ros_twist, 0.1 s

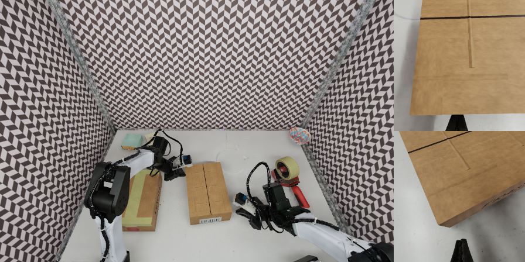R 215 -125 65, 25 69 -68, 94 -34 0, 0. L 387 115 66, 8 -64 -77, -99 -11 -1, 0. Camera -91 28 856, 70 3 -72, 2 -100 -1

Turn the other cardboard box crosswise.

right_twist: {linear: {x: 0.073, y: 0.041, z: -0.004}, angular: {x: -0.01, y: 0.02, z: -0.08}}
right_gripper: {position: 0.000}
left_twist: {linear: {x: 0.000, y: 0.000, z: 0.000}, angular: {x: 0.00, y: 0.00, z: 0.00}}
left_gripper: {position: 0.001}
